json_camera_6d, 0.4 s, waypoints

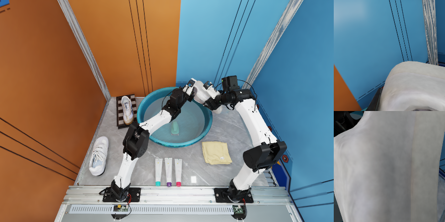R 248 -57 816, -32 2 95, 75 -60 27, 64. L 157 -157 846, 57 -69 44, 81 58 -13, 18. Camera 882, 0 -64 -77
{"right": {"position": [0.248, -0.057, 0.816], "rotation": [-0.575, -0.800, -0.173, 0.753, -0.600, 0.269], "gripper": 0.064}, "left": {"position": [0.157, -0.157, 0.846], "rotation": [0.161, -0.432, -0.888, 0.806, 0.577, -0.135], "gripper": 0.018}}

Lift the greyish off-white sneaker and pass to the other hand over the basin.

{"right": {"position": [0.249, -0.054, 0.817], "rotation": [-0.574, -0.801, -0.171, 0.757, -0.598, 0.261], "gripper": 0.096}, "left": {"position": [0.157, -0.159, 0.843], "rotation": [0.151, -0.430, -0.890, 0.797, 0.585, -0.147], "gripper": 0.000}}
